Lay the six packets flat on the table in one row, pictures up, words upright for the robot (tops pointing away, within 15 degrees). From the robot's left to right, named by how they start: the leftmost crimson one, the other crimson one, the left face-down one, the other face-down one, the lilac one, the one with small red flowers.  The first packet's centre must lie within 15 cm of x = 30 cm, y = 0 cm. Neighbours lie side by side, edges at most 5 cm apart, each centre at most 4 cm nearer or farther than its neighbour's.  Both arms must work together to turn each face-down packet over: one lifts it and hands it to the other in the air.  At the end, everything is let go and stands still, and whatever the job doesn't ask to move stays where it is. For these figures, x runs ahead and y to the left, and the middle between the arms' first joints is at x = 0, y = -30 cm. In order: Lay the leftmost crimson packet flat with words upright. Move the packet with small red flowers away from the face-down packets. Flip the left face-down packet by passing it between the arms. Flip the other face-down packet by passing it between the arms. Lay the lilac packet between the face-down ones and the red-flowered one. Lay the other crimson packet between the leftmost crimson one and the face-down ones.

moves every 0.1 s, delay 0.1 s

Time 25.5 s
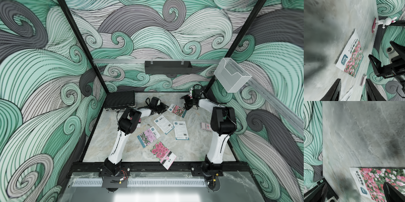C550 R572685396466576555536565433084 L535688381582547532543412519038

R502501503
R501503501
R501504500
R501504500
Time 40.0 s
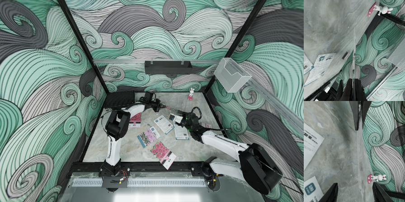C550 R548665353474545586529419551051 L527665369589543513532420551003

R495495505
R496496504
R497498502
hold
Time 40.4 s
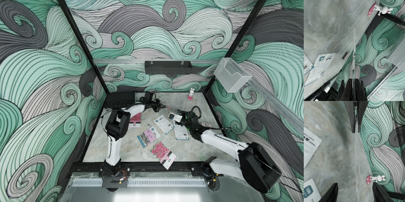C550 R548664354474544586530419550051 L527665369589543513532420551003

hold
hold
R500500500500499501460
R500500500500500501460
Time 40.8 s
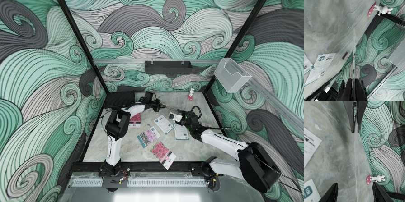C550 R547664354474544586530419550042 L527665369589543513532420551003

R500500500500500500468
R500500500500500500489
hold
hold
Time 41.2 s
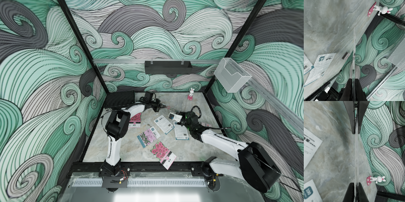C550 R547664354473544586530419551003 L527665369589543513531420551003

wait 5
L499500500500500501536
L499500500500500501536
L491496499500501501524
L484491498
R505500501501501499499 L477485490502502501500
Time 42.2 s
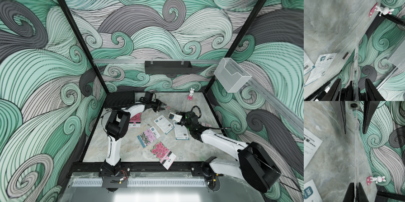C550 R547664354473544586530419551003 L527665368589544513532421552037

R509499502501503497499 L471477484504504501500
R529497505503509491499 L483472466508509503500
R548495508504515485499 L500468453513514505500
R572494510504523478499 L518484452517522510500
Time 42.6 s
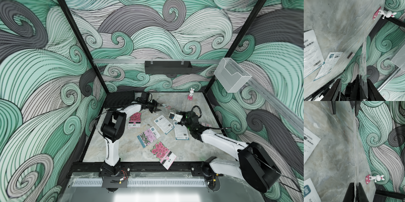C550 R550664355477543587529418549003 L518665365586549512537422551037

R587494508503527473499 L532502456519527516500
R594500506500530469499 L537528477521532519500
R596506505497531467499 L536546497522535521500
R593512509493530467499 L527564505520536521500
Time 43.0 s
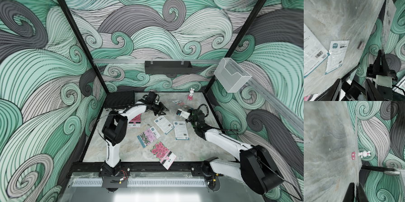C550 R575662360511541591521410538003 L530664353581558499557421524037

R590515516491529469499 L518572500517536520500
R584516525491526472499 L506557493512529515500
R579513532493523475499 L501540491510523510500
R566518528495519479499 L499518490507515505500
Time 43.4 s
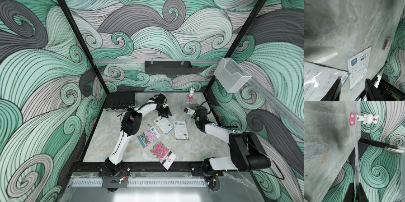C550 R599669364544543579508410544003 L537685357568572486572431496037

R555524522496515483499 L501504494505510502500
R535525510497510488499 L502498498504506500500
R521523504499506491499 L502497499502504499500
R510512501501504494499 L502498498501503500500
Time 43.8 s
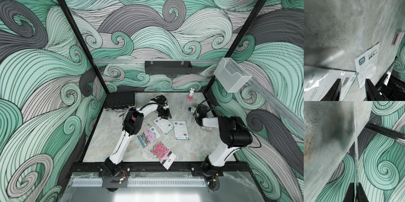C550 R617679373562540567501414550003 L536690354563575482574435485037

R506506500502503496499 L502499498
R505502497501502497499 L502498498
R504501496501502498499 L502499499
R504503495 L501500499
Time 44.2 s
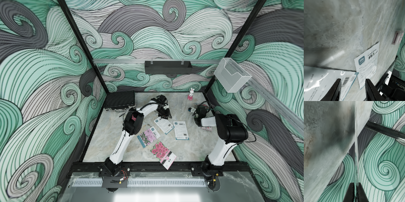C550 R619682374565536567499413549003 L536689354563576482574435483037

R504505494498502498499 L501500499
R504507493497502498499
R504508493497502498499
R503508493497502499499
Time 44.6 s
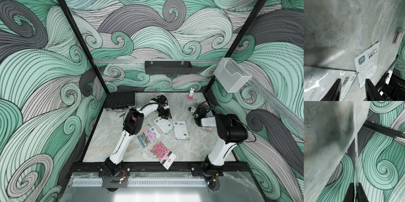C550 R619681375565534568498412547003 L537689354562576481574435482037

R503506494497502499499
R502503496
R501502498
R501502498
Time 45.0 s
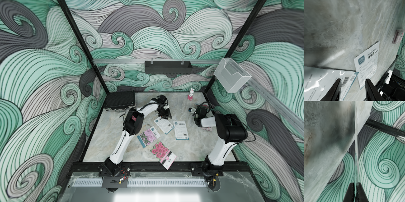C550 R620682373566535566498412548003 L537689354563576481574435482037

R500502499
R500502499
R500502499
hold
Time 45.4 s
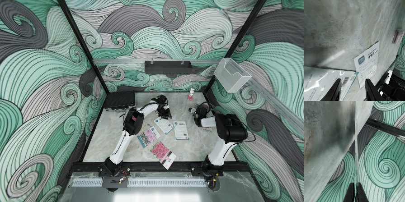C550 R620683373567535566498413549003 L537689354563576481574435482037

hold
hold
hold
hold
R500500500500500501537
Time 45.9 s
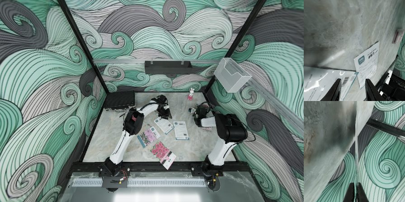C550 R620683373567536565498413549003 L537689354563576481574435482037

R500501500500500502537
R500506500501501508525
R501508500501502513500
R501513499502504521500
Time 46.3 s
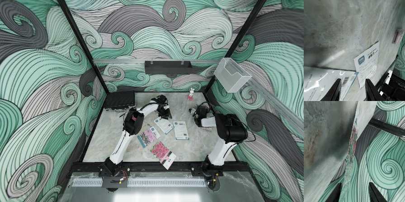C550 R620685372567538564501414551038 L537689354563576481574435482037

R501514500503506526500
R498511500504506528500
R495508499505506529500
R487503492505505523500
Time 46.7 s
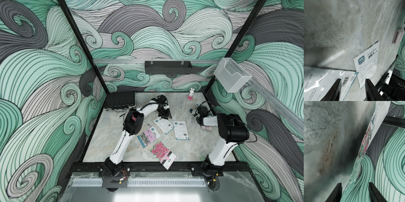C550 R622692369561554559522418552038 L537689354563576481574435482037

R480498488505504518500
R474494483505502512500
R470495477504501508500
R467495475503500505500
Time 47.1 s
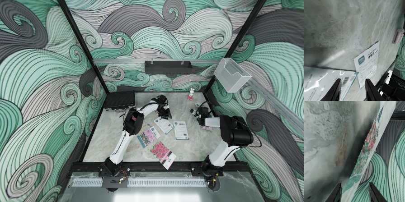C550 R619694364555562557537421549038 L537689354563576481574435482037

R469493474503501503500
R472485475504502502500
R474479474504502502500
R468474474502503503500
